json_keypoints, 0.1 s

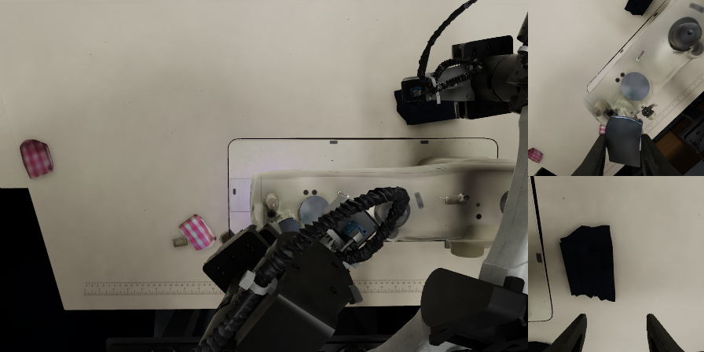R 484 -307 96, 17 0 -99, 97 17 17, 55. L 275 -24 299, 29 -25 -93, -73 -68 -5, 32. Camera 371 4 741, -6 -2 -100, 0 -100 2
{"right": {"points": [463.7, -307.3, 214.6, 447.8, -313.5, 90.0, 520.7, -300.7, 102.7]}, "left": {"points": [240.8, 5.8, 410.0, 256.4, -41.2, 297.7, 294.3, -6.3, 300.2]}}

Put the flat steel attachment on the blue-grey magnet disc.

{"right": {"points": [464.4, -307.4, 211.6, 447.7, -313.5, 87.1, 520.8, -300.6, 99.4]}, "left": {"points": [250.4, -26.6, 413.1, 268.0, -67.3, 299.1, 298.4, -31.6, 300.7]}}
